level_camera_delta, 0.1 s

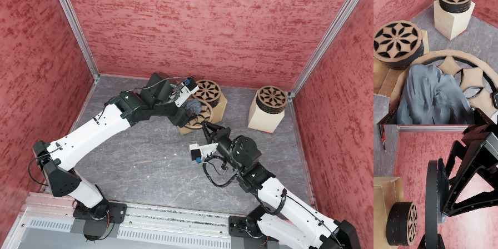R 81 610 416, -59 1 81, -1 -100 0, 9. L 20 589 466, 63 63 45, 58 0 -82, 74. Camera 904, 2 83 56, 100 -3 0

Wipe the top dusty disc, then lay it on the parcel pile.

R503498503500503501491 L459504471494501508459
